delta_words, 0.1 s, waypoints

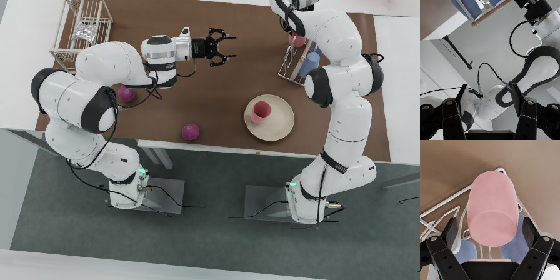R 409 1053 870, 28 96 -9, 81 -18 56, 83. L 99 910 667, 100 -3 3, -4 -57 82, 61. Camera 1193, 1 95 31, 100 -1 0

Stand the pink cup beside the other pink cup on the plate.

R down 6 away 6 tipaway 1 ccw 1 open 1 L right 1 up 2 near 3 tipaway 0 open 1
